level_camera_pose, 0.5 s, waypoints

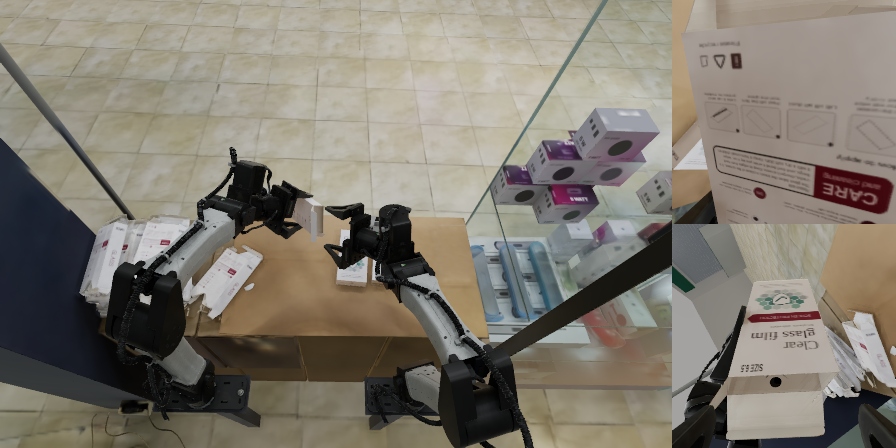R 3 720 448, -78 33 54, -2 84 -54, 93. L -63 757 523, 70 60 39, 28 -73 62, 77. Camera 943, 2 84 54, 100 -2 0
R501680362422533554498584446093 L484689381570560539528427562077

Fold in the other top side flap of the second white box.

R499680365421529554498587451094 L485689381571559538528426562075
